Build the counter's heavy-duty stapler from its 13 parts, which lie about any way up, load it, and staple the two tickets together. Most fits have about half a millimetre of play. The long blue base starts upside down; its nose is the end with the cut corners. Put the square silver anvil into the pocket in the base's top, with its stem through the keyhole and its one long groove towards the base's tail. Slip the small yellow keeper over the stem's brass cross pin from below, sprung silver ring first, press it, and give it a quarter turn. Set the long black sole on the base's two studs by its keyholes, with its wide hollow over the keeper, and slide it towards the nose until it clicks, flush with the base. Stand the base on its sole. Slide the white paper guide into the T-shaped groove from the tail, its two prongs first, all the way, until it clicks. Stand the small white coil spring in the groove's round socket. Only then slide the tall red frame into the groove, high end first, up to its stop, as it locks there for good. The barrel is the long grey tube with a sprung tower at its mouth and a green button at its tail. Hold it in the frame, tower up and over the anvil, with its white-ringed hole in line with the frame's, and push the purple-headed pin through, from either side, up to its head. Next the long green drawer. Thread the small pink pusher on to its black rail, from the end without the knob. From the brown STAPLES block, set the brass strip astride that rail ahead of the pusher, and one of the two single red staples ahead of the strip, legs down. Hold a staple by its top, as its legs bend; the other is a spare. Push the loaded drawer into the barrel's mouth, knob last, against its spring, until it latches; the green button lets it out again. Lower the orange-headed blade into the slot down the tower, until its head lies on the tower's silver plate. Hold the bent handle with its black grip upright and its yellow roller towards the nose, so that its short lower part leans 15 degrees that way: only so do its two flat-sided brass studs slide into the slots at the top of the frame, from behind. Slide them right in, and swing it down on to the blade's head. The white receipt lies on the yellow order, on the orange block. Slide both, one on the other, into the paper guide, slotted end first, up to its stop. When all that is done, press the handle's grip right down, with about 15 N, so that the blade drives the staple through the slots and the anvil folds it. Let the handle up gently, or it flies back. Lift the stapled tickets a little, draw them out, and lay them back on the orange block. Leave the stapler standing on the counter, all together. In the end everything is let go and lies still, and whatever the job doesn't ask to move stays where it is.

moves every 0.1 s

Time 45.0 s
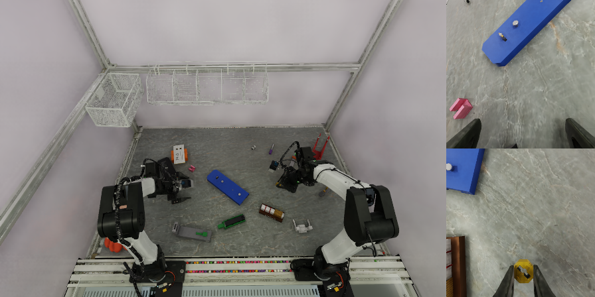C551 R560708364457588521547502588021 L459713364569564534512535407089

R463487511500493500490
R470488510501494501490
R472489510501495501490
R470491509500495500490
R463490512501493500490
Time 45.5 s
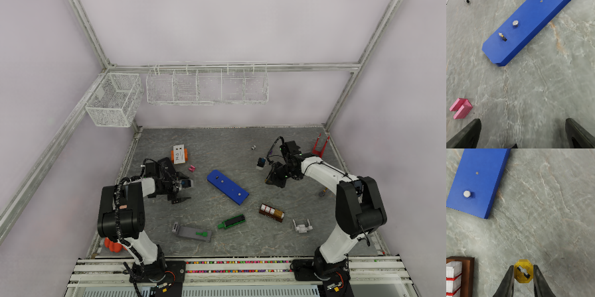C551 R546705368455588515536502593021 L459713364569564534512535407089

R469490509501494501490
R471491509501495501490
R469492509501495501490
R461492512501493501490
R469493508501494501490
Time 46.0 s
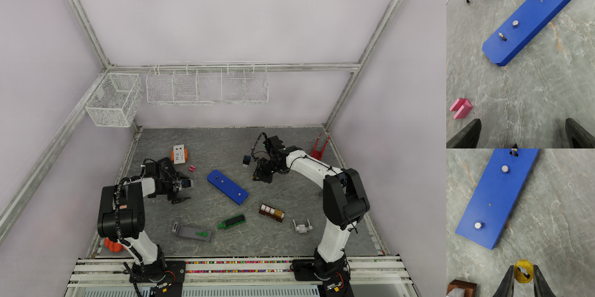C551 R532704371453588510524502597021 L459713364569564534512535407089

R469493508501494501490
R468494508501493501490
R460493511502491501490
R469494507501492501490
R469496505501492501490
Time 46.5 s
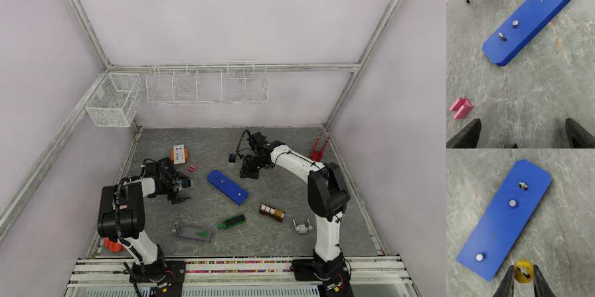C551 R518703374452588505514502599021 L459713364569564534512535407089

R468497506501491501490
R460497509501489501490
R454499507501487502490
R457500503500487501490
R467500501500489501490
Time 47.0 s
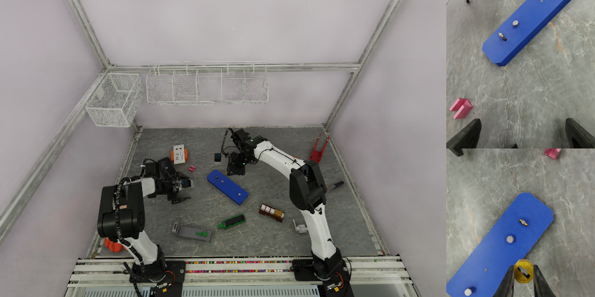C551 R504704378452588501502500600021 L459713364569564534512535407089

R474499501500491502490
R479498501500493502490
R480497502500494503490
R483497501500495503490
R487500499499497503490
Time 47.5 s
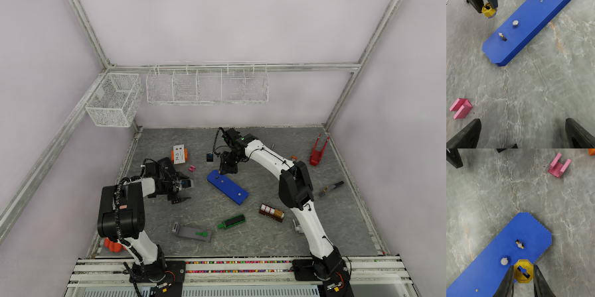C551 R495706380452588498494499600021 L459713364569564534512535407089

R490501499500498503490
R490502500500499503490
R491500501500499504490
R490502500500499504490
R490502500500499504490
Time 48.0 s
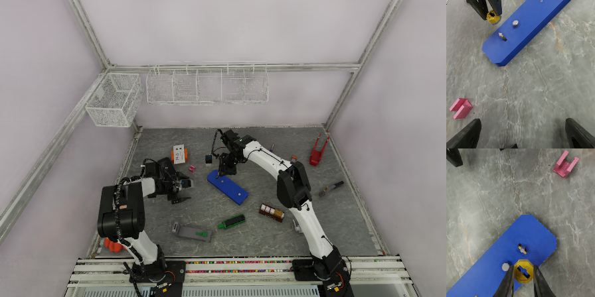C551 R494708379453588496493501600021 L459713364569564534512535407089

R490503499500499503490
R491503499500499503490
R493503500500499503490
R494500501500500503490
R495499501500500503490
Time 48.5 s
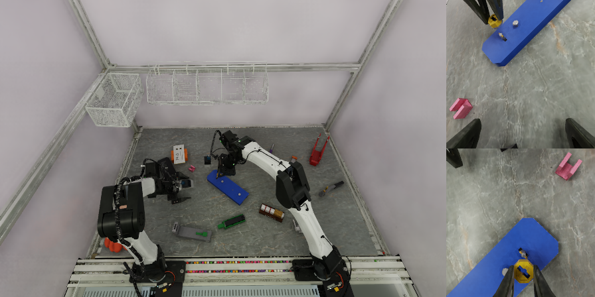C551 R493709379453588496493500600021 L459713364569564534512535407089

R495499501500500503490
R495500501500500503490
R496500501
R497501500
R499501499
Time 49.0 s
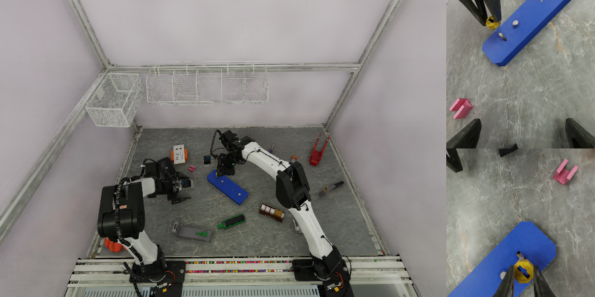C551 R492709379451587497492499600021 L459713364569564534512535407089

hold
hold
hold
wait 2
R498500501501500501490
R497501502
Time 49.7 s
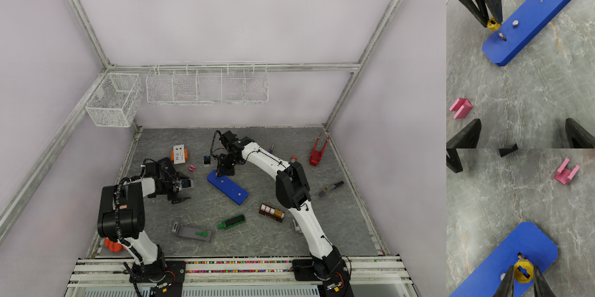C551 R492709379450587496493500600021 L459713364569564534512535407089

R496502501
R496502501502500502490
R496504499
R497505497
R496497500
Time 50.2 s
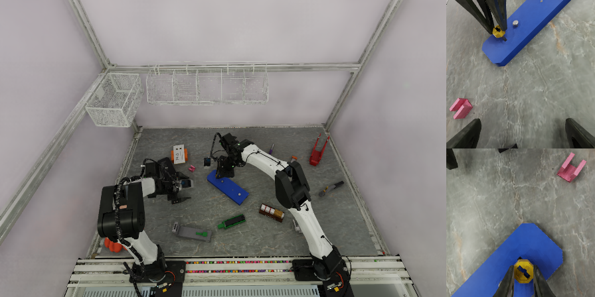C551 R491713379449586496493500600021 L459713364569564534512535407089

R497494500
R499493499
R500493500
R500492501
R500491501
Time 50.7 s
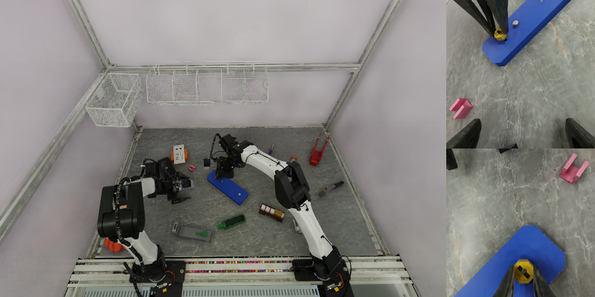C551 R490714378449586496493500600021 L459713364569564534512535407089

R501491501
R501491501
R500491501
R500492501
R501494501
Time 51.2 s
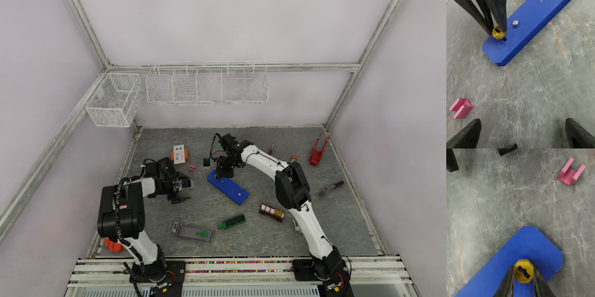C551 R490712379449586497492499600021 L459713364569564534512535407089

R501497501
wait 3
R500502501
R500503501
R501504502
R503505504
R503507504
R502508504
R501510502
R501511501
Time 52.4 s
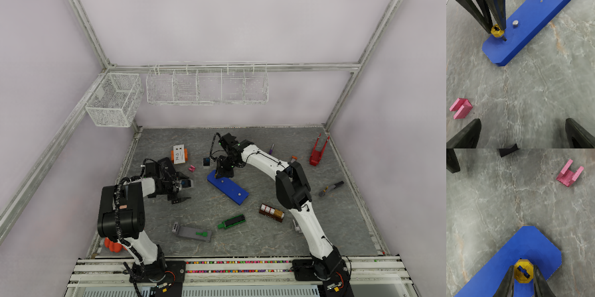C551 R490711378449586497493498600021 L459713364569564534512535407089

R501511501
R500508502
R500506503
R500506503
R500505503
R500506502
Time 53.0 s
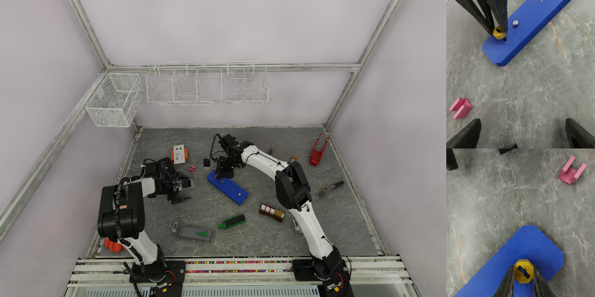C551 R490713378449586498493498600021 L459713364569564534512535407089

R500506501
R501505501
R500504501
R500504500
R500504500
R500504500
R500504500
R500503500
R500503500
R500503500
R500503500
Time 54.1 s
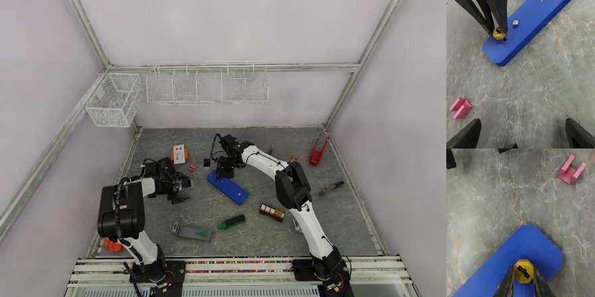C551 R490713379449586498492498600021 L459713364569564534512535407089

R500503500
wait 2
R500497500
R500497500
R502503499499500498490
R505509497498501497490
R507513496497501496490
R508517495496501495490
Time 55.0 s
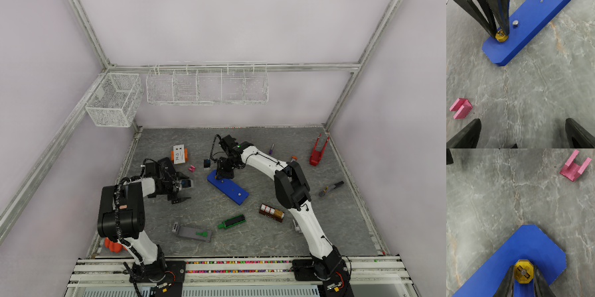C551 R491715379449586497492499600021 L459713364569564534512535407089

R510521494495502493490
R511524493495502492490
R513527492494502492490
R514528491494502491490
R514528491494502491490
R514528491494502491490
R512527492495510491490
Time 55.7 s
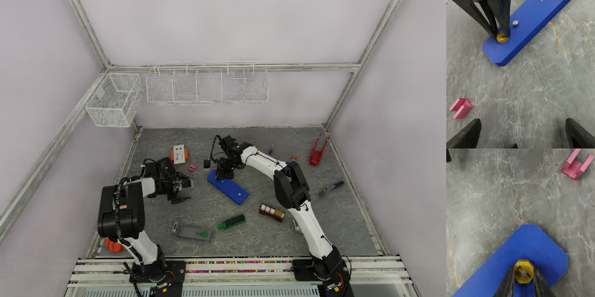C551 R491716379449586497492499600021 L459713364569564534512535407089

R510526494496519492490
R509524494496525492490
R511524496497529491490
R512523496497531491490
R512522495497532491490
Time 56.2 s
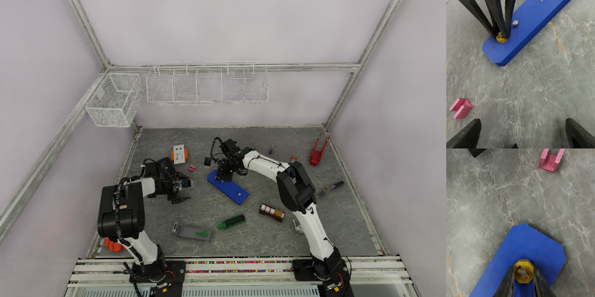C551 R490716379448585509518500598021 L459713364569564534512535407089

R512523494496533491490
R512523494496533491490
R513523493496533491490
R514524492496532491490
R515525491495532491490
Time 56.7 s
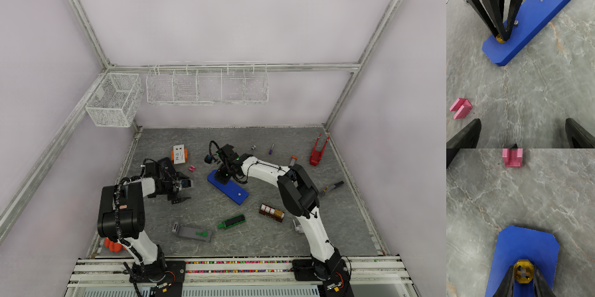C551 R490716379456586525551500586021 L459713364569564534512535407089

R516525490495532491490
R516526489495532491490
R517526489495532492490
R517526488495531492490
R518526487495531491490
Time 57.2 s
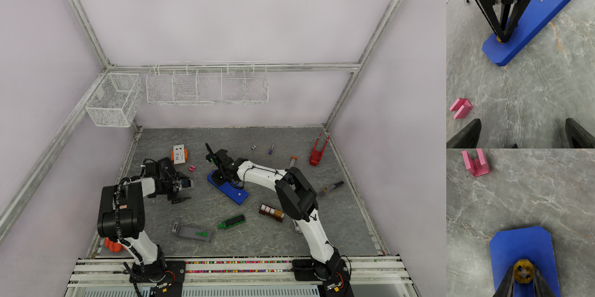C551 R490716379467587537575500567021 L459713364569564534512535407089

R518526488495531491490
R518525488495531491490
R516525488495531492490
R516524488495531492490
R515524489495530493490
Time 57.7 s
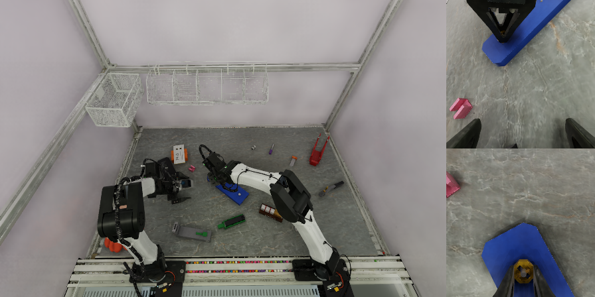C551 R491716379482587547593499537021 L459713364569564534512535407089

R514523489495530493490
R511520490496526495490
R508518492497522496490
R507512495499514497490
R505507499500507499490
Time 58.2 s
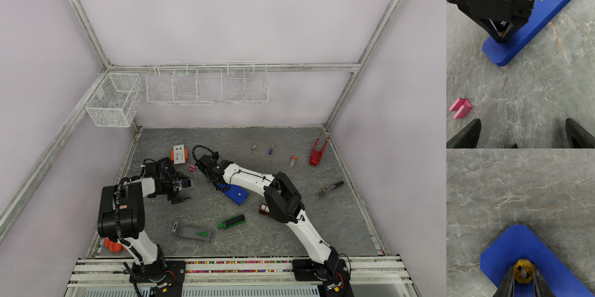C551 R491716380496587550599499510021 L459713364569564534512535407089

R504503501501503499490
R503500502501502500490
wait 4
R501500499501501499519
R501500499501501499519
R501500500501501499517
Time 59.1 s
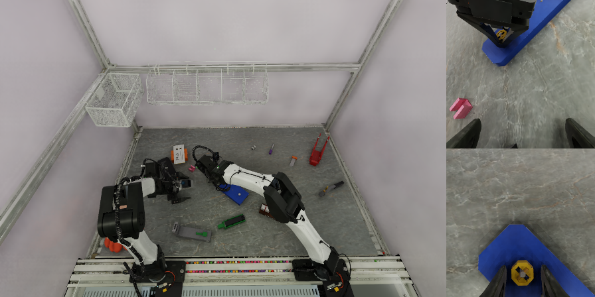C551 R491716380497587550600499508039 L459713364569564534512535407089

R501499501
R501499501
hold
R501492494500499499500 L496498503495492501500
R501485487498498499500 L492496506491485501500
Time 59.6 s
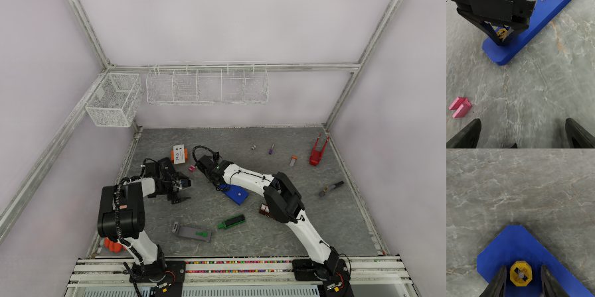C551 R491716380497586550600499507039 L458713364568565534515533407089

R502477486 L489493509488479501500
R502469484 L487489511488476501500
R500465489499498501500 L486486512488475501500
R497460496501498503500 L486486513488475501500
R494461500502499505500 L485485514487474502500
